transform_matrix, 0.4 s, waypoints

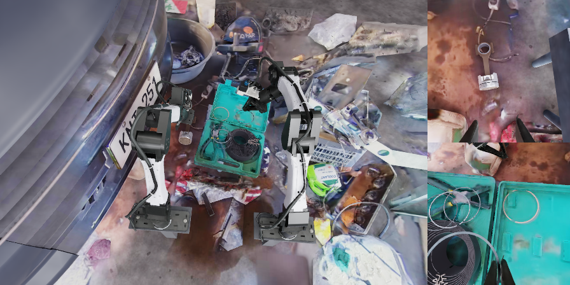R 460 -62 440, -3 66 -75, 100 -3 -6, 3. L 473 202 333, 53 -8 -84, -17 -98 -2, 34. Camera -186 33 1276, 49 3 -87, 8 -100 1
right matrix: 0.064 0.997 -0.029 0.460 0.748 -0.029 0.663 -0.062 0.661 -0.065 -0.748 0.440; gripper: 0.003
left matrix: 0.829 -0.174 0.531 0.473 -0.156 -0.985 -0.080 0.202 0.537 -0.016 -0.844 0.333; gripper: 0.034

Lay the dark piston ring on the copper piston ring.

right matrix: 0.020 1.000 -0.019 0.445 0.769 -0.003 0.639 -0.052 0.639 -0.028 -0.769 0.454; gripper: 0.000
left matrix: 0.804 -0.331 0.493 0.458 -0.277 -0.943 -0.182 0.201 0.526 0.010 -0.851 0.384
